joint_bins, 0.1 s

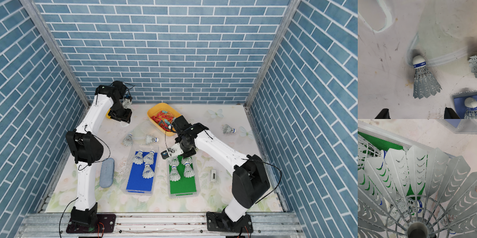R joints 36 94 78 -57 -1 -80, 291 -91 137, 22 18 -96, 87 41 27, 18. L joints -10 133 141 -88 0 5, 466 222 161, 17 -2 -99, -26 -96 -2, 48. Camera -121 -67 881, 64 -1 -77, 0 -100 1

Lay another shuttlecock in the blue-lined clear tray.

146 139 138 131 138 116 46 128 126 114 138 127 120 132
